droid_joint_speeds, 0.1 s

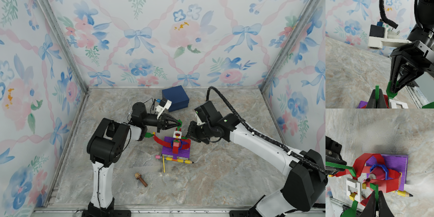R joints 37 90 73 -42 -11 53, 299 -40 157, 29 45 -84, -15 -85 -51, 3. L joints -20 120 61 67 80 -32, 354 3 175, -17 -98 3, -90 17 41, 4. Camera -119 70 881, 62 0 -78, 0 -100 0

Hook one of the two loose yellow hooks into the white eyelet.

[-0.01, 0.01, 0.01, 0.00, -0.03, -0.05, 1.00, 0.00, 0.00, 0.00, 0.00, 0.00, 0.00, 1.00]
